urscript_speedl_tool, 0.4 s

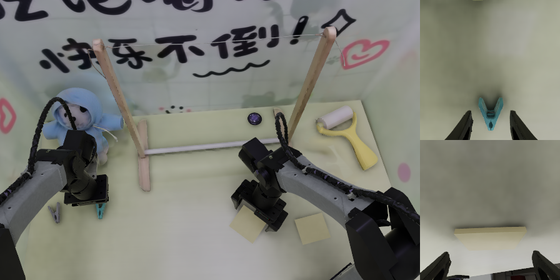R 103 820 173, -20 94 -27, 78 -1 -62, 93. L -310 821 221, 0 100 -3, 99 0 13, 44. Camera 852, -1 90 43, 100 1 0

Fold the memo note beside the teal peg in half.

speedl(in_tool([0.000, 0.000, 0.000, 0.00, 0.00, 0.00]), a=5) # right
rq_move(0) # right
speedl(in_tool([0.000, 0.000, 0.023, 0.00, 0.00, 0.00]), a=5) # left
rq_move(133) # left
